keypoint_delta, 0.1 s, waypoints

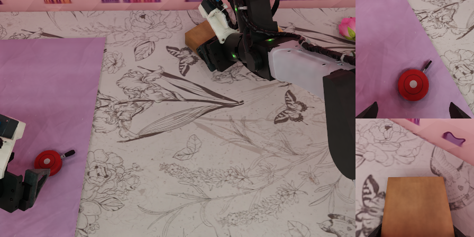R 48 678 612, -47 61 64, 79 -3 61, 64. L -291 632 301, 31 68 67, 91 0 -42, 77. Camera 703, -4 85 53, 100 4 0

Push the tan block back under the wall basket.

R498499496509505498491508488 L501500500503500500494499502
